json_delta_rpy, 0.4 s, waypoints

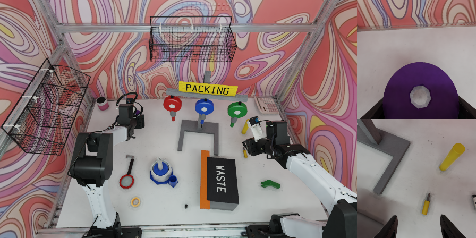R 336 -255 146, 65 17 -74, 29 -96 3, 52. L 527 279 87, 79 1 -61, 0 -100 -1, 77. Camera -114 67 872, 63 -1 -78, -2 -100 0

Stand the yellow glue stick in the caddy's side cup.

{"right": {"position": {"x": 98.6, "y": -45.4, "z": -14.3}, "rotation": {"roll": 3.7, "pitch": -3.4, "yaw": -17.3}, "grip": 0.55}, "left": {"position": {"x": -2.6, "y": 0.5, "z": 11.8}, "rotation": {"roll": -0.3, "pitch": -0.3, "yaw": 0.0}, "grip": 0.38}}
